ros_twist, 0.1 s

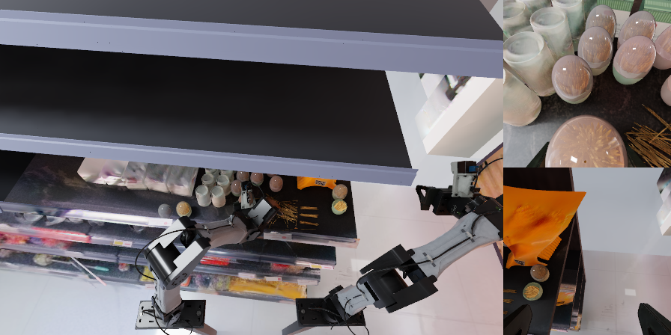R 273 -524 313, 83 1 -56, -1 -100 -3, 92. L 356 15 77, 79 14 -60, 17 -98 -1, 53. Camera -99 8 981, 56 -2 -83, -1 -100 1

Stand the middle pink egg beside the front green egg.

right_twist: {linear: {x: 0.000, y: 0.000, z: 0.000}, angular: {x: 0.00, y: 0.00, z: 0.00}}
right_gripper: {position: 0.092}
left_twist: {linear: {x: -0.035, y: 0.079, z: 0.014}, angular: {x: -0.09, y: -0.05, z: -0.14}}
left_gripper: {position: 0.049}
